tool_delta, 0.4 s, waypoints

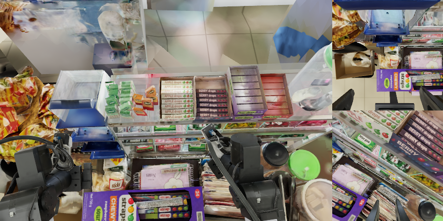R 143 690 191, -19 76 63, 83 -21 52, 21. L -270 683 126, -2 90 44, 100 1 3, 92. Camera 1132, -1 91 41, 100 1 0

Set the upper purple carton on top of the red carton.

R552585451478510553499 L500500500500500500500
